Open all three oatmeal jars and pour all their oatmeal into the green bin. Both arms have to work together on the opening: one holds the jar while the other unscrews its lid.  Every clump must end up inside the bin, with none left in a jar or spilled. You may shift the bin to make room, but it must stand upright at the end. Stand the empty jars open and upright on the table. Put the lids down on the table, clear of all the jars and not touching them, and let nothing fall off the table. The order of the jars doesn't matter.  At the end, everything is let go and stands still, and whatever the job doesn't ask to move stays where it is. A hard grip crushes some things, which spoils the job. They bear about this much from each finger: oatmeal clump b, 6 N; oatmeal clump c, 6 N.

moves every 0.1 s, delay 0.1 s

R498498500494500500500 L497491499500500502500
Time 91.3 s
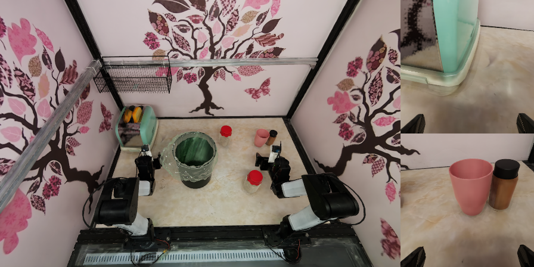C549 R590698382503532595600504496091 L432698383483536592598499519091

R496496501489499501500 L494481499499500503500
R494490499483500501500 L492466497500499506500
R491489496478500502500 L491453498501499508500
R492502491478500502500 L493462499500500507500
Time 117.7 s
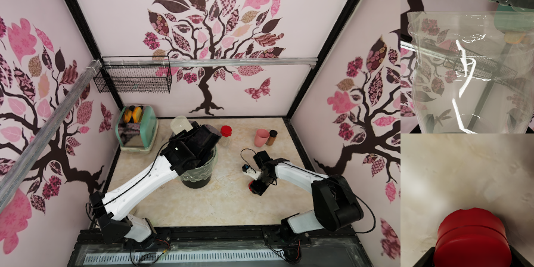C549 R574717341495600506570499571066 L482624366467526591417539459073

R511506487493500494490
R511505487493500494490
R510504488494500494490
R510504488494500494490
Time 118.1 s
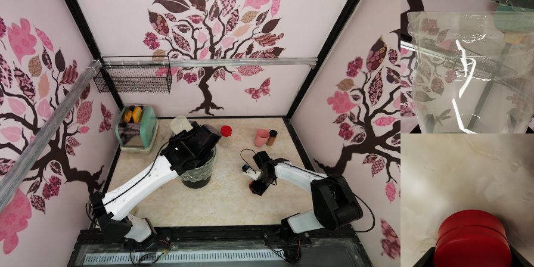C549 R575718341495600505570499572066 L482624366467526591417539459073

R510504488494500495490
R510504488494500495490
R510504488494500495490
R510504488494500495490
R510504488494500495490
R509504488494500495490
R509504488494500495490
R509504488494500495490
R509504488494500495490
R509504488495500495490
R509504488495500495526 L500500500505497486490
R509504488495500495526 L500500500510493472490
R509504488495500495523 L500500500517488453490
R504501494497500498500 L500500500522484440490
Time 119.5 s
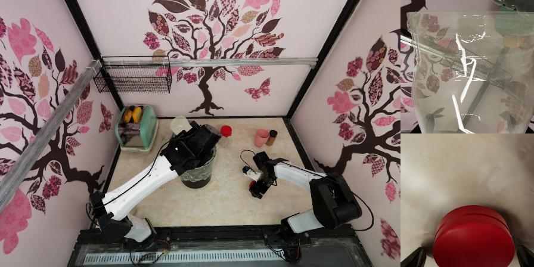C549 R576718339499600502570499572090 L482624366467526591425551458073

R503491497 L500500500524482434490
R503481497 L500500500525482432490
R503467504501500502500 L511501495520489445490
R503456514506500505500 L522502490515497459490
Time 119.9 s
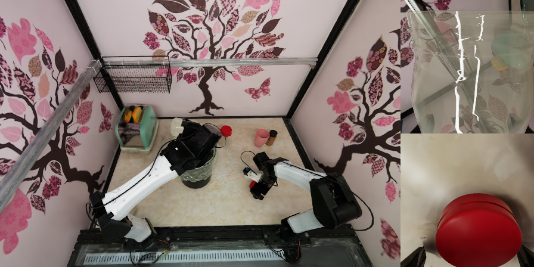C549 R577717337501600498569501572090 L482623366467526591473590465073

R503462514506500505500 L521503490510501474490
R506465518508500508500 L522505490508502481490
R509469520509499510500 L521505489507503483490
R509470522511499511500 L520503489507503485490
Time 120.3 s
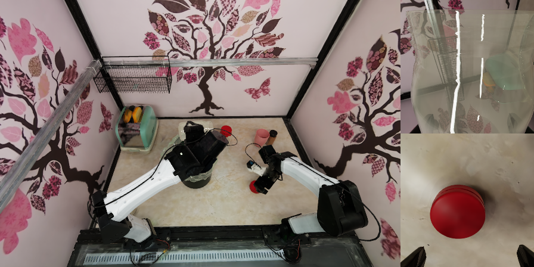C549 R581707341498600503571499571090 L490624362475525594498596474073

R506468530516498513500 L525505485507505483490
R503469536519497514500 L527504483507505481490
R499473544523499515500 L531505480508505478490
R494475552526499516500 L532505479508505476490
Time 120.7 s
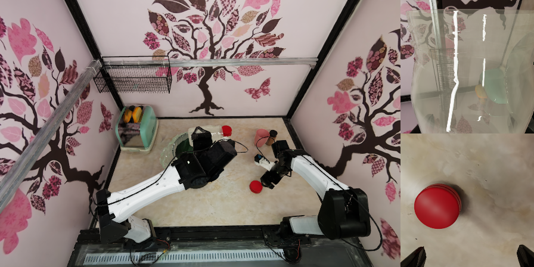C549 R586701347490599512573499569090 L500627357485523596508597478073

R485477557529499517500 L531508480507505475490
R480480559529500518500 L531510481506504475490
R473484557528501519500 L531511481506504475490
R469487554526501520500 L532512482505503474490
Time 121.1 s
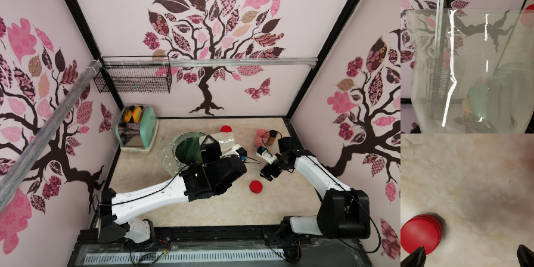C549 R584698359479592532574493567090 L512630350497519598526595482073

R465488552524502521500 L534518483504503475490
R461486551523501522500 L534521484503503475490
R457483549524501523500 L532524484503502475490
R456481548524501524500 L530524485503502474490
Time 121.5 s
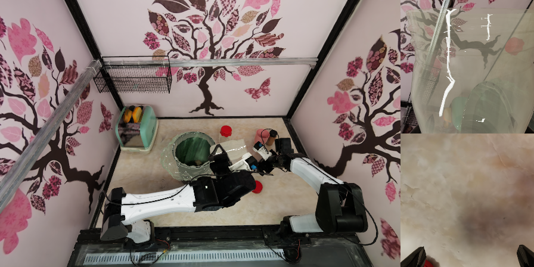C549 R577700370467582547576494564090 L523635343506516599544588483073

R458479548525501524500 L529527487502501473490
R460476551526502523500 L527529488501501473490
R463473553528503522500 L525531490500501472490
R465469554530503522500 L523533491500501473490
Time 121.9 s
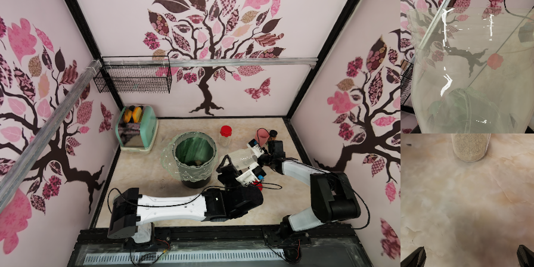C549 R566703380456568558579498562090 L532644338512512599561577483073

R465467553531503523500 L520535492499501473490
R465465551532503523500 L519537493498502473490
R464469547532502522500 L516539494497503474490
R466472543531502521500 L514540495497504474490
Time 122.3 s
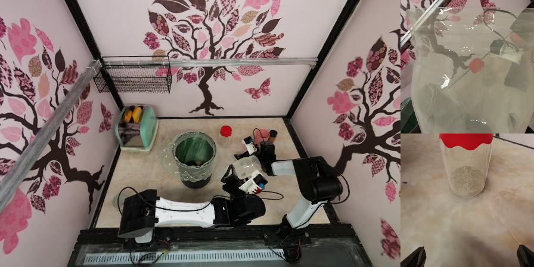C549 R557706393449549570581500559090 L539656335516510598576562481073

R474474538528502518500 L514541496496505474490
R479471535526502516500 L515541497495507474490
R486461528523501513500 L515541497495508474490
R491457521520501510500 L515541496494509474490
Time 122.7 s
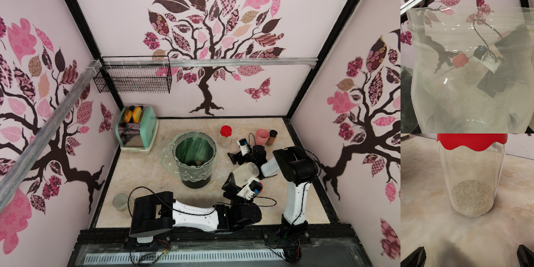C549 R550712400445534576582503558090 L542669334520510598586545478073

R494460514516500508500 L516541495494510474490
R494465511513500506500 L516541495494510474490
R495470509511500505500 L515541494495510475490
R495473508510500505500 L513540494495509476490
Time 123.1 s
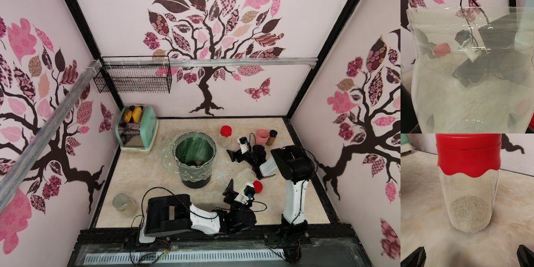C549 R549708402445527579582502557090 L545683333527510596592526471073

R495473508510500505500 L511539494496508479490
R495473508510500504500 L508536494496507482490
R495474508510499504500 L505524495497506486490
R495475508510499504500 L502521496498506490490
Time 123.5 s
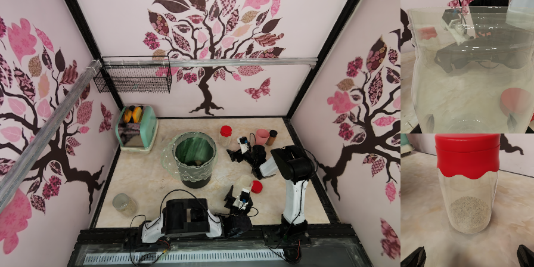C549 R549708403445527579582502557090 L548697332533508594594510467073

R495474508510499504500 L501518497499505492490
R495474508510499504500 L500521498499504495490
R495475508510499504500 L499522498499504497490
R495475508510499504500 L499514498499504497490
